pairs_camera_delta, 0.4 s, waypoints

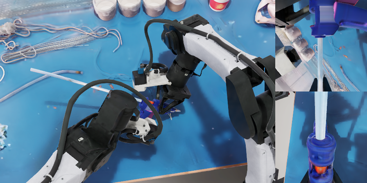R 62 42 874, -39 76 51, -22 -62 76, 25. L -44 15 807, 13 -44 89, -47 76 45, 6. Camera 904, -2 -36 -93

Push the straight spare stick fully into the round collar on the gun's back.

R: position x=+0 y=+0 z=+0 grip=-25 | L: position x=+12 y=+4 z=+7 rotation rx=-0.1 ry=+0.1 rz=-0.2 grip=-6
